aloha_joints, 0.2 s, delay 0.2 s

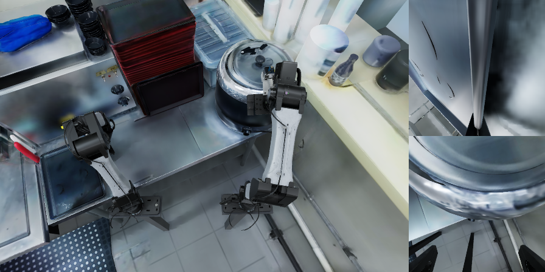R joints -12 76 99 -84 -6 -12, 274 -269 324, 50 1 -87, 3 -100 0, 95. L joints 24 113 62 -60 -36 -13, 188 423 18, -50 41 -76, 33 -72 -61, 2. Camera -188 -48 992, 46 -1 -89, -3 -100 0
[0.426, 1.980, 1.084, -1.041, -0.620, -0.230, 0.03, -0.205, 1.319, 1.722, -1.461, -0.105, -0.210, 1.00]

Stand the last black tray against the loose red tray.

[0.427, 1.819, 1.030, -1.135, -0.581, -0.209, 0.00, -0.205, 1.319, 1.722, -1.461, -0.105, -0.210, 1.00]
